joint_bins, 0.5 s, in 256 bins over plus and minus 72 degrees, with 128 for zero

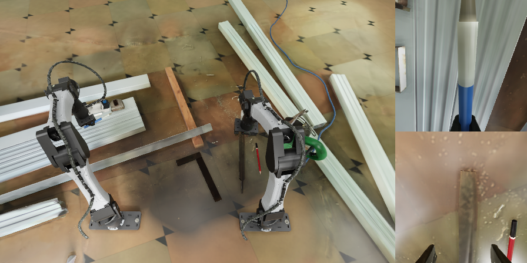R joints 9 110 85 -60 0 14, 374 -239 72, 9 1 -100, -8 -100 -2, 56. L joints 23 118 108 -74 3 79, 393 453 128, 13 0 -99, -82 -56 -11, 9. Camera -156 -33 932, 53 1 -85, 1 -100 0

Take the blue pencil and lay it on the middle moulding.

128 128 127 126 127 128 155 142 141 139 133 126 146 0
